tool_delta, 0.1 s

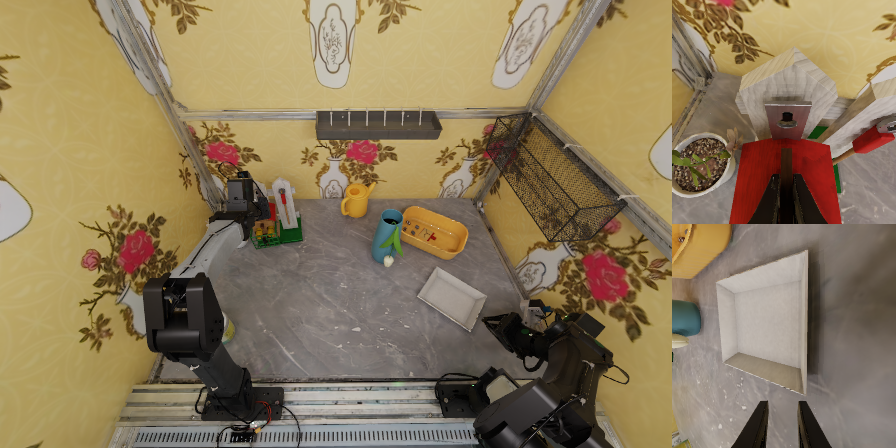R 422 714 232, -27 75 60, 60 62 -51, 20. L -263 589 572, -10 60 80, 98 -6 17, 8. Camera 802, -1 77 64, 100 1 0

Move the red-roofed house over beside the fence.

R500500500500500500501 L503500500500502500492
